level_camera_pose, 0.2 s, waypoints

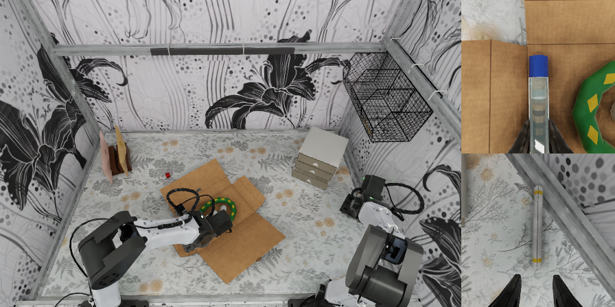R 439 843 423, 29 87 40, 81 0 -58, 34. L -143 892 356, -30 87 39, 80 0 60, 19. Camera 910, 0 78 63, 100 0 0
R610711356529587540581500442034 L464723339470587539580500560019

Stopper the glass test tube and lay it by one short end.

R610711356529587541581500442034 L465723339471587540580500559000
